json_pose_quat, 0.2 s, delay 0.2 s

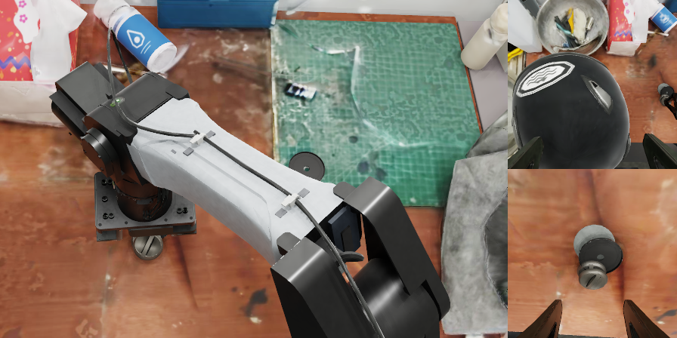R 287 23 56, -2 0 -100, 7 -100 0, 58. L 281 279 299, 47 2 -88, 1 -100 -2, 92. Camera 8 0 798, 43 -13 -89, -6 -99 11
{"right": {"position": [0.287, 0.023, 0.056], "rotation": [0.001, 0.999, 0.033, -0.010], "gripper": 0.058}, "left": {"position": [0.281, 0.279, 0.299], "rotation": [0.010, -0.970, -0.002, -0.242], "gripper": 0.092}}

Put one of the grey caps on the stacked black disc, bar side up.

{"right": {"position": [0.283, 0.026, 0.052], "rotation": [0.009, 0.999, 0.041, -0.007]}, "left": {"position": [0.281, 0.279, 0.300]}}
